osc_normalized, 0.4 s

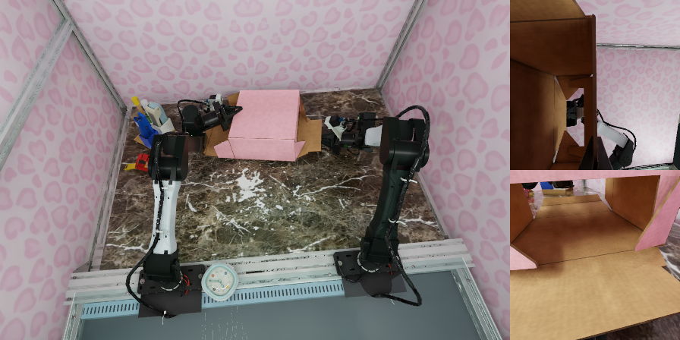R 467 -239 26, 39 86 -32, 91 -42 -3, 0. L 563 57 125, 28 -95 11, 3 12 99, 2. Camera -164 39 869, 52 -2 -85, -8 -100 -3

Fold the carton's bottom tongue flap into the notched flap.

[-0.011, 0.014, -0.037, 0.010, 0.053, 0.005, 1.00, -0.010, -0.037, 0.129, 0.095, -0.078, 0.007, 1.00]
